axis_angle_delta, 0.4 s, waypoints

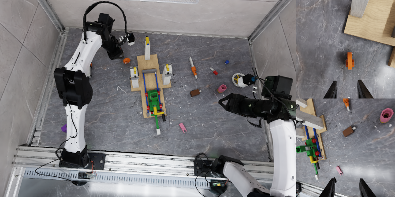R 253 -286 199, 38 36 -85, -7 -91 -41, 39. L 529 184 86, 20 -31 -93, -89 -45 -5, 31. Camera 23 20 829, 34 1 -94, 6 -100 1

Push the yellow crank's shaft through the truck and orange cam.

right position: 0.0 0.0 0.0; gripper: 3.9
left position: 0.0 -1.1 -3.3; rotation: -0.06 0.97 0.24 2.9; gripper: 3.2
